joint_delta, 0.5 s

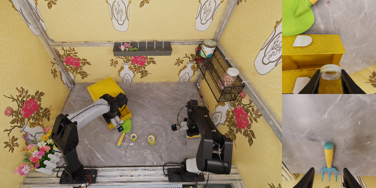R joints -9 81 56 -63 8 -100, 226 -365 84, 0 -14 -99, 100 1 0, 51. L joints -37 106 88 -71 -19 107, 310 142 116, 20 26 -95, -60 79 9, 38. Camera -131 -62 885, 65 0 -76, -1 -100 -2

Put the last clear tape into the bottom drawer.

R500500500500500500499 L491530542481476490494
